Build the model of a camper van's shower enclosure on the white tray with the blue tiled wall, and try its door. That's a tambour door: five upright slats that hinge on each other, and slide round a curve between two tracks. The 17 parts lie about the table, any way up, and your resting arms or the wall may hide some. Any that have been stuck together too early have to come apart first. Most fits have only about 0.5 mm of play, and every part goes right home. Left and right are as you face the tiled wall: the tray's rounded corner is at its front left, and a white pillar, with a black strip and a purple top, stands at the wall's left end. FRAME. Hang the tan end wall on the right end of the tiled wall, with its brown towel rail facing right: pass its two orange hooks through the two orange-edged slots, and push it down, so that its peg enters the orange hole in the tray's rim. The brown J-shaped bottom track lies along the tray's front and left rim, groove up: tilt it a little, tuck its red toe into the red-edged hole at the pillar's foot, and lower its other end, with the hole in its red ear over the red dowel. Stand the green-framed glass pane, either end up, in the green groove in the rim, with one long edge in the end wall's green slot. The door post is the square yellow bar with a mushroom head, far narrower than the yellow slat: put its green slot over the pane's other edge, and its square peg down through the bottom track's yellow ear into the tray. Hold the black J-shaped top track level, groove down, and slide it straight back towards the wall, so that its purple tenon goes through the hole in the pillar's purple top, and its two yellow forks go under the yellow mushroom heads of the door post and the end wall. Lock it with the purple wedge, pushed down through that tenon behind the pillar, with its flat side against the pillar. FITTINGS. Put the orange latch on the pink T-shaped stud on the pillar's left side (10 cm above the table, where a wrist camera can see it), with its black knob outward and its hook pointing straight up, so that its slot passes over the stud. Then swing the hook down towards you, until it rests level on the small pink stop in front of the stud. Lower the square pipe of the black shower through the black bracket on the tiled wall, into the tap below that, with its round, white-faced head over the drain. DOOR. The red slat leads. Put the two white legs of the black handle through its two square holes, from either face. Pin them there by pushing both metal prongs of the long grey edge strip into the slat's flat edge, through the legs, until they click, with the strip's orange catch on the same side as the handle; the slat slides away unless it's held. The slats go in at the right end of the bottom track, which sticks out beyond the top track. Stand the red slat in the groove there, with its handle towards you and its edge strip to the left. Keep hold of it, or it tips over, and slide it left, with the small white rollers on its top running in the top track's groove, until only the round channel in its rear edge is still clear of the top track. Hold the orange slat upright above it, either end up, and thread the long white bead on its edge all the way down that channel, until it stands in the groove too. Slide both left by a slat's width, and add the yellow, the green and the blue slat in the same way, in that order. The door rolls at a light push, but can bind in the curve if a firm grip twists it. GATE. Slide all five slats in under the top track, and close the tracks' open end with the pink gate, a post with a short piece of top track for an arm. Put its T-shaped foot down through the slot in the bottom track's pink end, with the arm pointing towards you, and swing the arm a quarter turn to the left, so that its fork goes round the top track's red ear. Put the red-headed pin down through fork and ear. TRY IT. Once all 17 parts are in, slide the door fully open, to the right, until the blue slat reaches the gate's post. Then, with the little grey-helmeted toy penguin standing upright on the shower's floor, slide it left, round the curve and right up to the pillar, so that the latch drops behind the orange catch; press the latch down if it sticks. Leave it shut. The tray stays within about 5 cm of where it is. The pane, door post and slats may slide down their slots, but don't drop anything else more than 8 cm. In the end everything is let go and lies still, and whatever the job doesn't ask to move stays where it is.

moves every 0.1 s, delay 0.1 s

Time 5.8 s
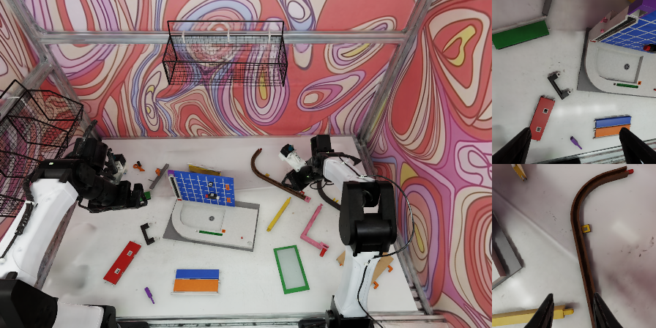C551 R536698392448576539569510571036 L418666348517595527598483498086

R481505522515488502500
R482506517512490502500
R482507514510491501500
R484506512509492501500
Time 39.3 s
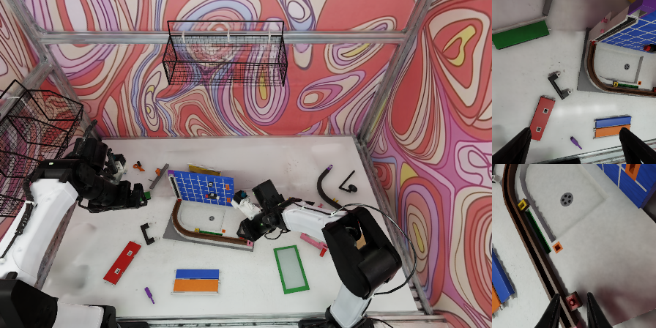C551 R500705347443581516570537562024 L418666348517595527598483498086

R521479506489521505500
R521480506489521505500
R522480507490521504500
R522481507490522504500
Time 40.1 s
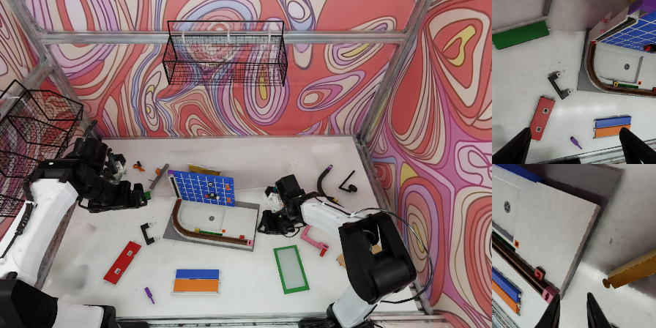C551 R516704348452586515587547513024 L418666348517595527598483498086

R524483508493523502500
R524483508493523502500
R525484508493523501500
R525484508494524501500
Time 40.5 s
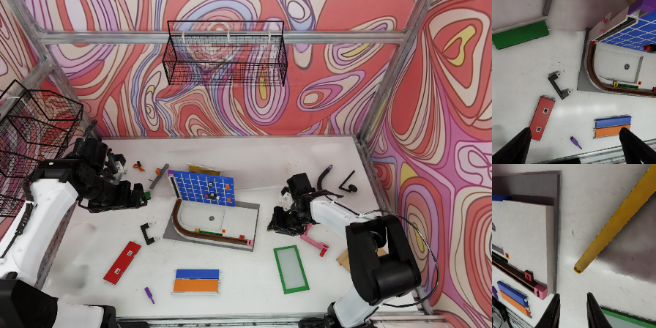C551 R526704349457589514587545483023 L418666348517595527598483498086

R525483509495524501500
R525482510496524501500
R526483509496524500500
R526483509496524500500
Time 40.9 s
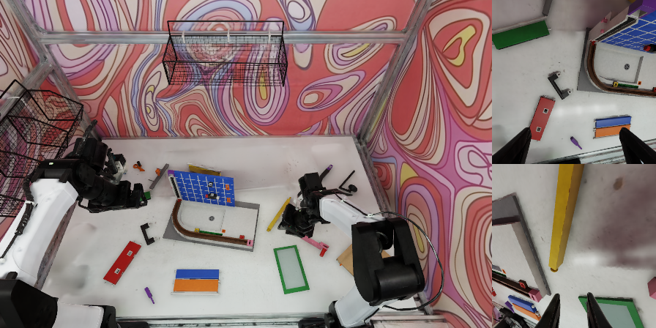C551 R534704349461591513581541457023 L418666348517595527598483498086

R526483509496524500500
R527482510496524500504
R527482510497525500500
R527481511498525499500
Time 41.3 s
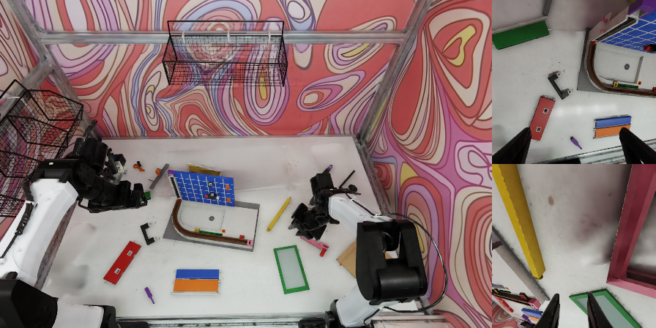C551 R543705348466593512568534435027 L418666348517595527598483498086

R527481511498525499500
R528481511498525499500
R529481511499525499500
R529482510499525498500
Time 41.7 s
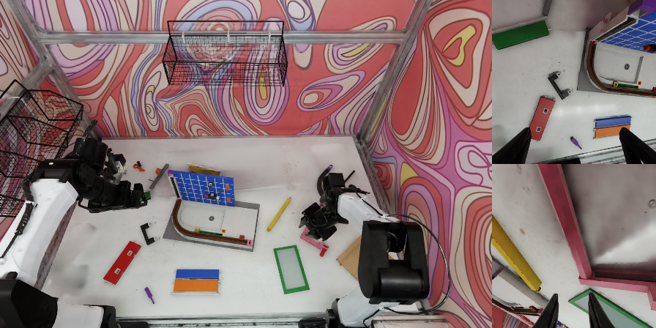C551 R550705348469594512553527419027 L418666348517595527598483498086

R529483508498525498500
R529482507498525498500
R530482506498525498500
R529483503498525497500
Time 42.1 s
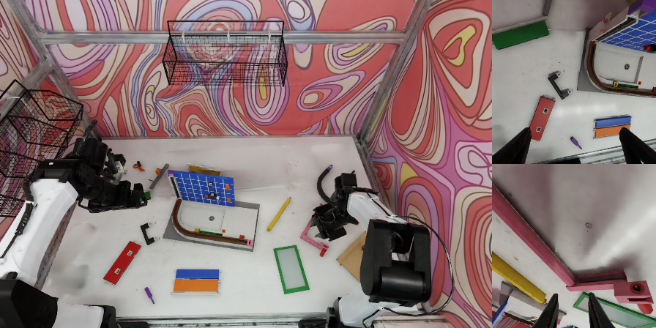C551 R560705347473596510528518406027 L418666348517595527598483498086

R529484501497525497500
R529485499497525497500
R530484498497525496500
R530484497497525496500
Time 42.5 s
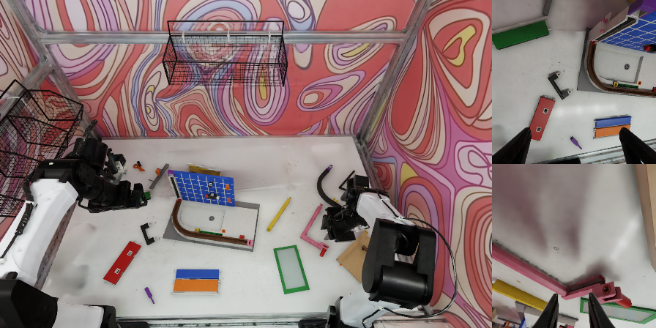C551 R568705344477597507505508400027 L418666348517595527598483498086

R529484496496525496500
R530484495497525495500
R530483494496525495500
R530483492496525494500
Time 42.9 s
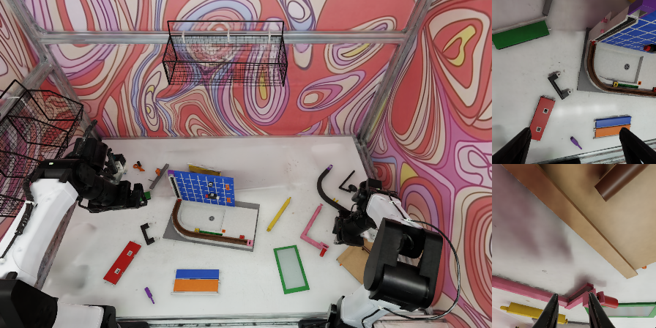C551 R576705340480598503480499402027 L418666348517595527598483498086

R530482492496525494500
R531482491497525493500
R531481490497525493500
R532480490497526492500
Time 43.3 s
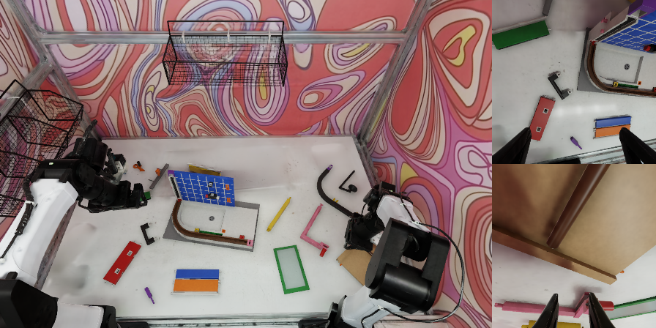C551 R583704335483599500457492410027 L418666348517595527598483498086

R532480490498526492500
R533480490498525491500
R531480490499523491500
R526480493500518492500
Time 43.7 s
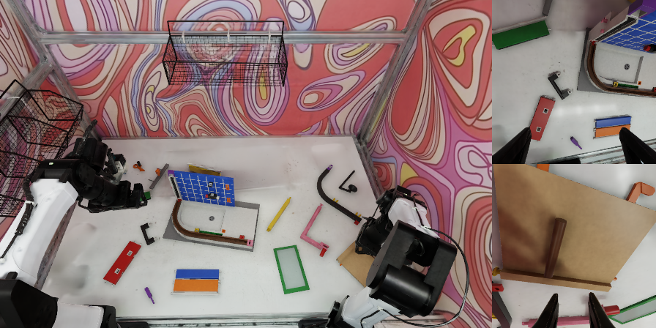C551 R590703331487599498438490422027 L418666348517595527598483498086

R523483495501515492500
R521486497502512492500
R520487498502510492500
R519488500503508492500
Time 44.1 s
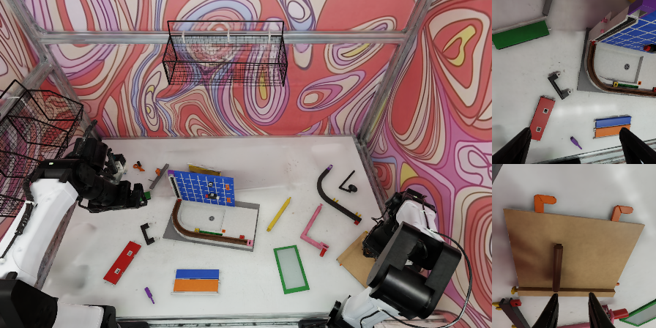C551 R595702329490599496428490431027 L418666348517595527598483498086

R519488501503507492500
R519489502503507492500
R519490502504507492500
R518490502504506492500
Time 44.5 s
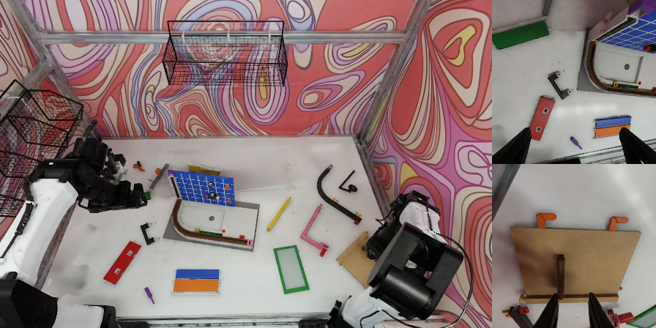C551 R598702327492600496424491435027 L418666348517595527598483498086

R515490503504504493500
R512490503503503493500
R510490504503502494500
R509490504503502494500
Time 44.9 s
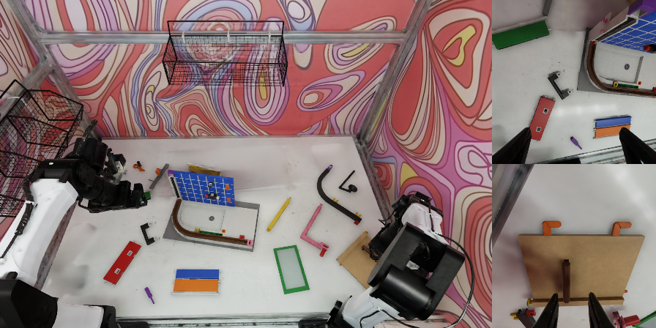C551 R599702327493600496423492437027 L418666348517595527598483498086

R509489504503502495500
R509490504503501495500
R508490504503501495500
R507490504503501496500
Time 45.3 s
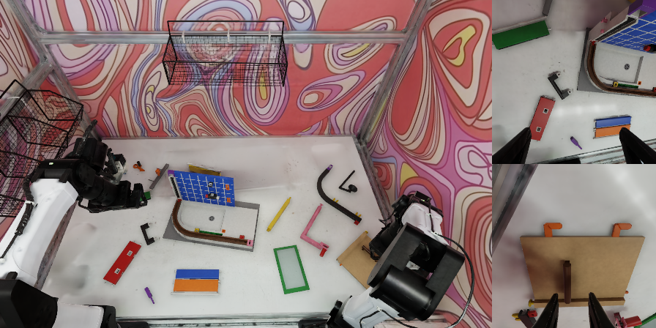C551 R600701327495600497422495437027 L418666348517595527598483498086

R505493504503501497500
R503496503
hold
hold
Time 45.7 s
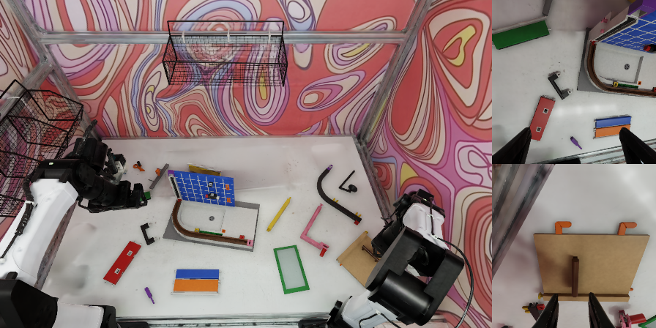C551 R601700328498600499422498438027 L418666348517595527598483498086

hold
R498509501499499500500
R496518502
R495524502498499501500
R493530498497499502500
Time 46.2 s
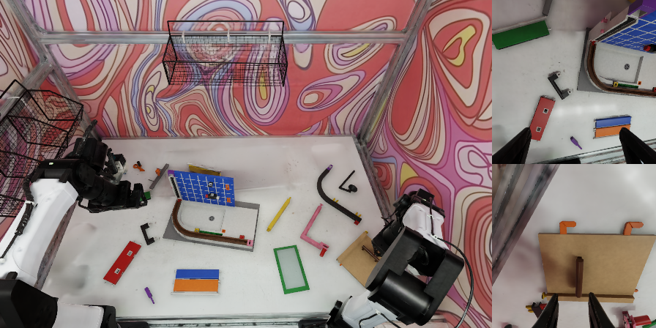C551 R601701329499600501421500438027 L418666348517595527598483498086

R493529498497499503500
R494526499498498502500
R494520500
R494517499
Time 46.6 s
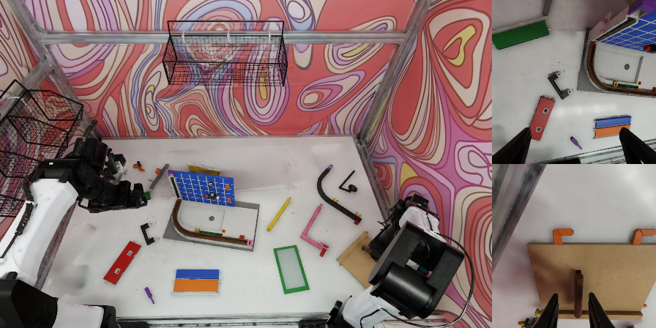C551 R602707329499600500421499439027 L418666348517595527598483498086

R493514498498498502500
R492512497497498502500
R492511496497498503500
R491510496497498503500
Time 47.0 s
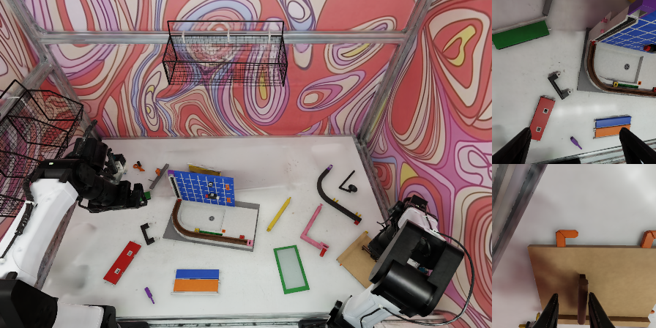C551 R602708329499600501421500439027 L418666348517595527598483498086

R491510496497498503473
R491510496497498503473
R493508497497499502490
R493508497498499502492
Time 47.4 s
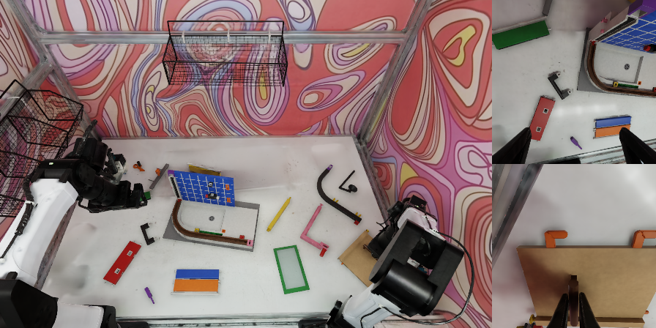C551 R601709329499600500421499438009 L418666348517595527598483498086

R493508497498499502492
R494508497498499502492
R494501497498499502492
R494495497498499502492
R494484497498499502492
R494473497498499502492
R496474497
R499478499
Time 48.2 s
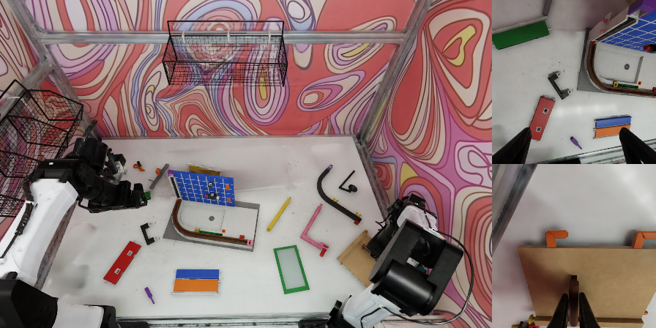C551 R600706329497600498422496437009 L418666348517595527598483498086

R498485498
R498489498
R499489500
R500489501
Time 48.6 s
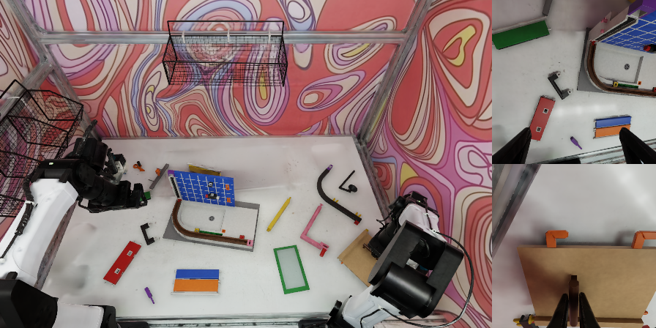C551 R600704328496600497422495437009 L418666348517595527598483498086

R500490501
R500493501
R500497500
hold
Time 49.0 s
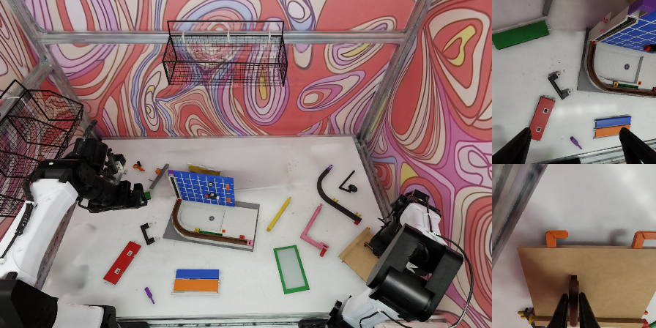C551 R600702328497600498422496437009 L418666348517595527598483498086

hold
hold
hold
R497493514502504501492
R494485527504507502492
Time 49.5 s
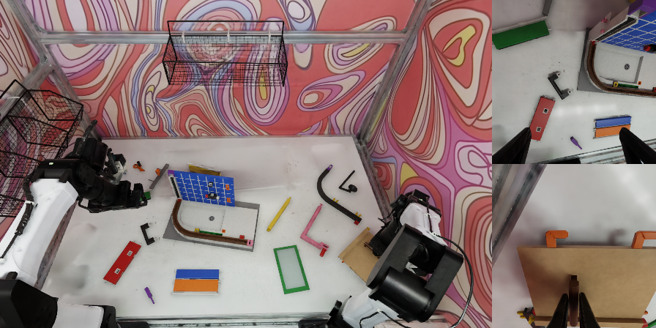C551 R600700330498600499421498438009 L418666348517595527598483498086

R489484539504504501492
R484491541502500502492
R481498535498497502492
R477503532497492502492
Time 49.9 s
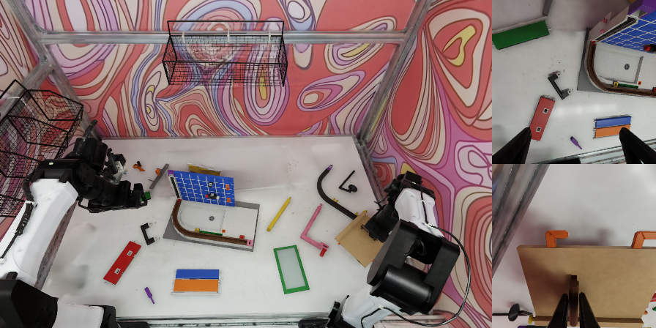C551 R596695343499600504423501437009 L418666348517595527598483498086

R475504531497487501492
R480506523497488500492
R478506522497485500492
R476506522497482500492
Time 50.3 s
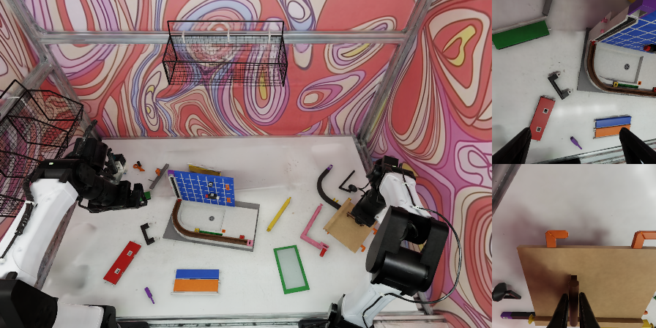C551 R589695352498600503431501427009 L418666348517595527598483498086

R470506525498478500492
R467506525498475499492
R464506521498475500492
R463506518497475500492
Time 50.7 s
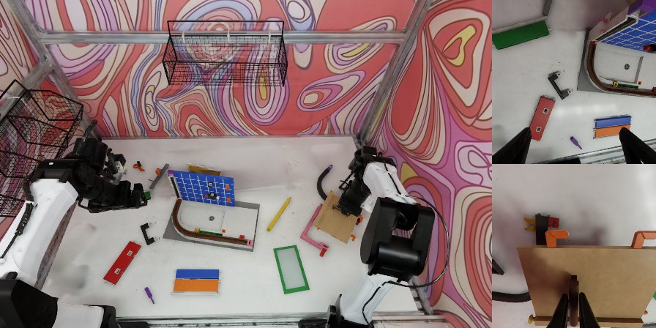C551 R576694363499600502453501412009 L418666348517595527598483498086

R475507511497482500492
R474506508500483500492
R471504507503482499492
R466498509509481502492
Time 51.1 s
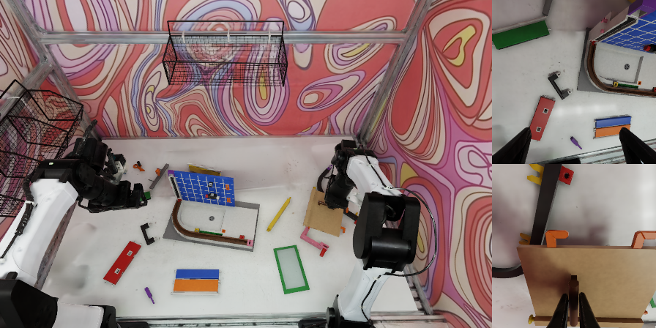C551 R566694366499600503470502405009 L418666348517595527598483498086

R462493512515481504492
R466487512519484508492
R469481516522486510492
R468481518523486512492
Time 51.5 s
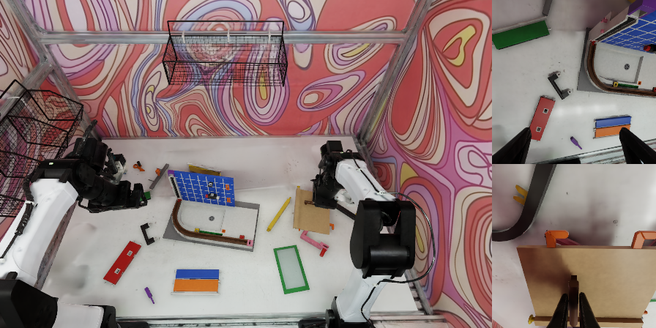C551 R557692366492599513483512402009 L418666348517595527598483498086

R467483519523486513492
R466485518523486513492
R465484519524485513492
R465482519525485513492
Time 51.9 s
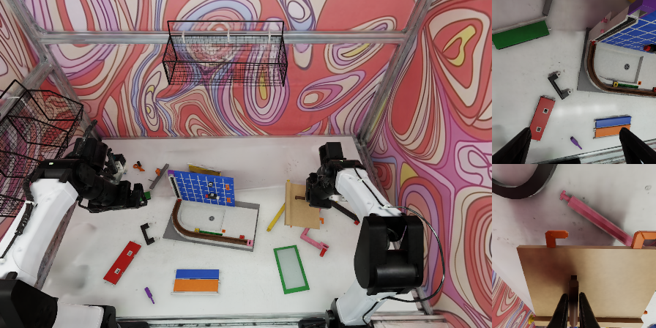C551 R549688368479593529492528404009 L418666348517595527598483498086

R465480519526484514492
R466479518527484514492
R466478517527484514492
R465478516527483513492
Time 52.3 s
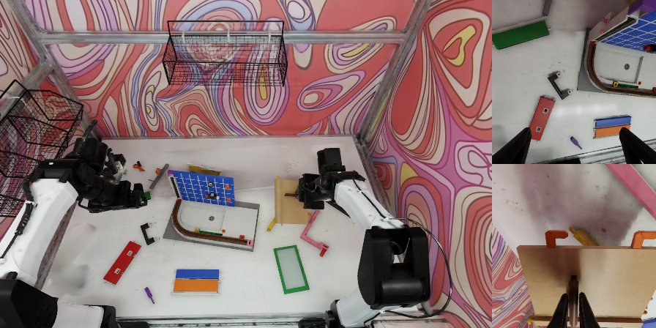C551 R541686369464584541499544410009 L418666348517595527598483498086

R465477515528483513492
R465477513529482513492
R466476511530482513492
R466475509530481513492
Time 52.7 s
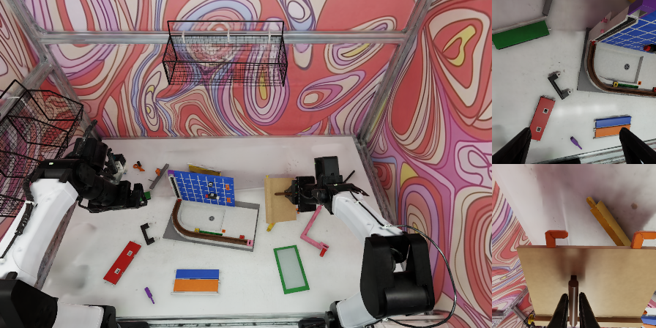C551 R532685369447570549505560420009 L418666348517595527598483498086

R466474508531481513492
R466473505532481512492
R467473501532481512492
R468474497532480512492
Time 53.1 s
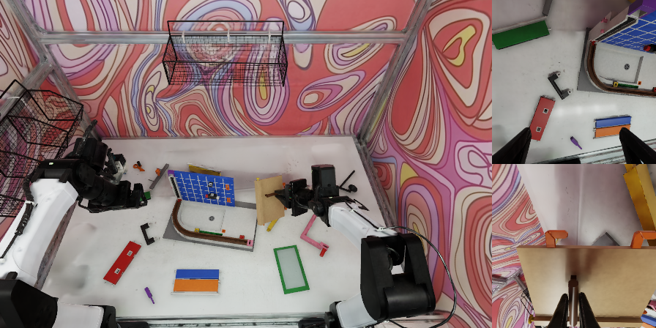C551 R524685368434554551509574433009 L418666348517595527598483498086

R468474495533480512492
R468477492533480512492
R468481488532480511492
R469484484532479511492
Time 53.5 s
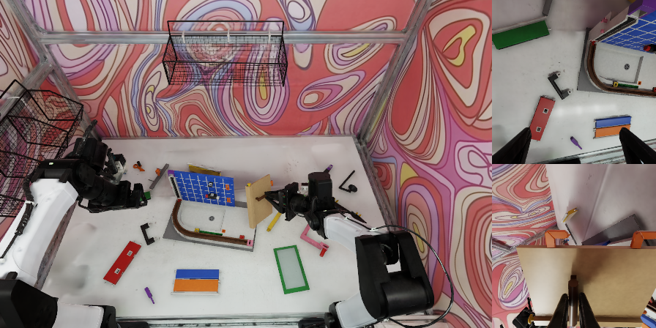C551 R516685364421537549510586450009 L418666348517595527598483498086

R470483481532479510492
R470482478533479510492
R470481475533479510492
R467483474533479511492
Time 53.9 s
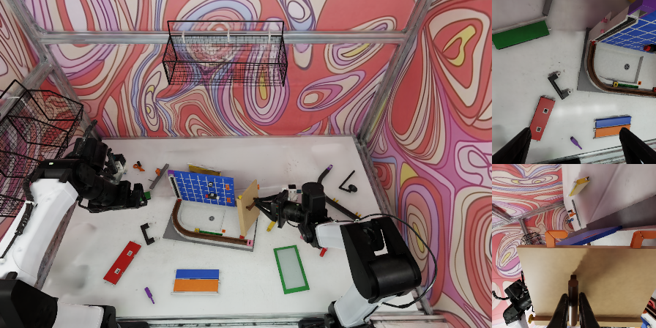C551 R509686359412524540510593465009 L418666348517595527598483498086

R467484476531480511492
R475483481527485509492
R480483488522488509492
R483486495518491507492
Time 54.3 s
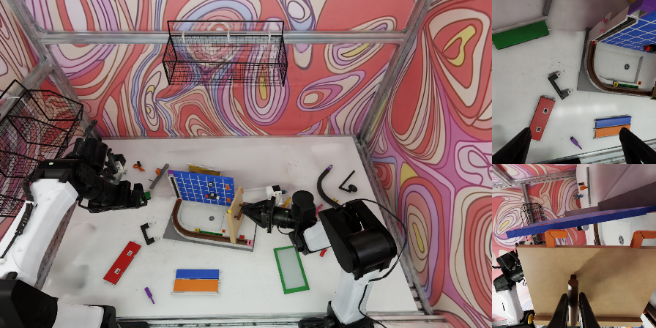C551 R500686355405512529507598483009 L418666348517595527598483498086

R483491499515492506492
R485490500513493506492
R488489501513495506492
R491490501512496505492
